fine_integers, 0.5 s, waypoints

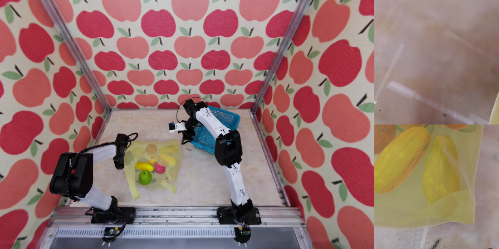R 380 -21 148, -12 47 -87, 97 24 -1, 81. L 276 310 18, 16 9 -98, 49 -87 0, 5. Camera -129 -59 879, 64 1 -77, 0 -100 -1
37959,-2051,14806,-16713,-21267,-4299,8110,27552,30984,1803,-29869,-7791,-2691,523

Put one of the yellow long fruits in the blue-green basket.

38009,-1829,14423,-16699,-21274,-4347,8046,27660,30943,1895,-29908,-7789,-2851,94
